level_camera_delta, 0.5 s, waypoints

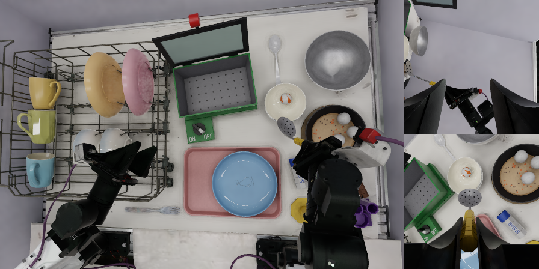R 120 611 23, 17 66 74, 79 35 -50, 16. L -247 561 17, 45 4 89, -16 -98 12, 58. Camera 876, -19 98 8, 98 19 0

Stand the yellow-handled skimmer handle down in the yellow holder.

R442471513510492530484 L547497519498491494501
